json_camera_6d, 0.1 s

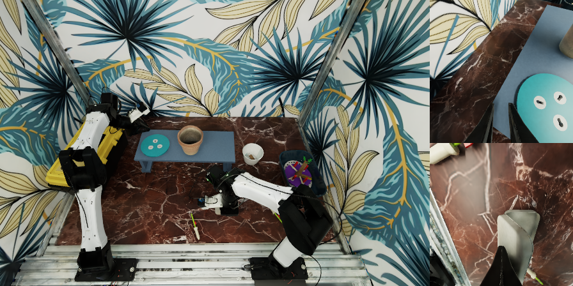R 50 270 845, -2 62 78, -2 -78 62, 0. L -319 -72 976, 64 15 76, 48 70 -54, 21. Camera 882, 2 -62 -78
{"right": {"position": [0.050, 0.270, 0.845], "rotation": [-0.999, 0.002, -0.032, -0.022, -0.781, 0.624], "gripper": 0.000}, "left": {"position": [-0.319, -0.072, 0.976], "rotation": [0.607, -0.703, -0.371, 0.477, 0.696, -0.537], "gripper": 0.021}}

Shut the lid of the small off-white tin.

{"right": {"position": [0.048, 0.272, 0.860], "rotation": [-0.999, 0.014, -0.039, -0.035, -0.785, 0.619], "gripper": 0.000}, "left": {"position": [-0.318, -0.072, 0.976], "rotation": [0.606, -0.703, -0.372, 0.476, 0.695, -0.538], "gripper": 0.020}}
